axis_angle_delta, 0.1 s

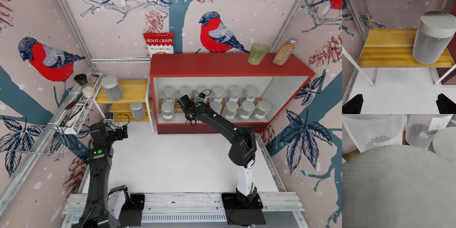R 454 -110 228, 69 -40 -61, -50 -87 0, 80. L 320 354 257, 90 0 -44, 1 -100 1, 91. Camera -123 66 883, 65 0 -76, -1 -100 0

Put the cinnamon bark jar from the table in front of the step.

right position: 1.0 -0.8 -2.3; rotation: -0.88 0.47 0.04 3.7; gripper: 7.4
left position: 0.0 0.0 0.0; rotation: 0.72 0.45 0.53 0.1; gripper: 9.2
